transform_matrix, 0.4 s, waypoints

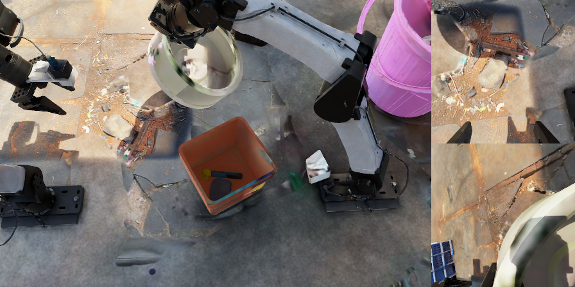R 310 62 264, 54 42 -73, -24 -76 -61, 13. L 194 303 173, -9 -50 -86, -99 17 0, 63. Camera -200 -17 781, 40 -3 -92, -5 -100 1
right matrix: 0.807 -0.237 0.540 0.310 -0.501 -0.758 0.417 0.062 0.311 -0.608 -0.731 0.264; gripper: 0.013
left matrix: -0.147 -0.985 -0.089 0.194 -0.847 0.172 -0.503 0.303 0.511 0.001 -0.860 0.173; gripper: 0.063

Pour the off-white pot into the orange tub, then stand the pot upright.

right matrix: 0.803 -0.220 0.554 0.332 -0.370 -0.913 0.173 0.025 0.468 -0.344 -0.814 0.194; gripper: 0.000
left matrix: -0.147 -0.985 -0.088 0.194 -0.847 0.171 -0.503 0.303 0.511 0.001 -0.860 0.173; gripper: 0.062
